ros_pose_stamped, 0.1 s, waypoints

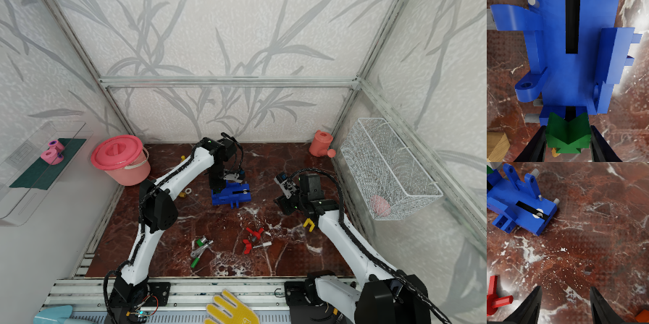R 308 -210 127, 55 39 -74, 58 -82 0, 50. L 381 50 100, 2 4 -100, -99 -12 -2, 38. Camera -53 -57 797, 64 0 -77, 0 -100 0
right_pose: {position: {x: 0.3085, y: -0.2102, z: 0.1272}, orientation: {x: -0.889, y: -0.284, z: -0.343, w: 0.109}}
right_gripper: {position: 0.0496}
left_pose: {position: {x: 0.3812, y: 0.0500, z: 0.1003}, orientation: {x: -0.750, y: 0.662, z: 0.005, w: 0.021}}
left_gripper: {position: 0.0383}

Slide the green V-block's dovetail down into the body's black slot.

right_pose: {position: {x: 0.3086, y: -0.2107, z: 0.1272}, orientation: {x: -0.890, y: -0.282, z: -0.341, w: 0.110}}
right_gripper: {position: 0.0495}
left_pose: {position: {x: 0.3804, y: 0.0513, z: 0.0905}, orientation: {x: -0.748, y: 0.663, z: 0.013, w: 0.022}}
left_gripper: {position: 0.0275}
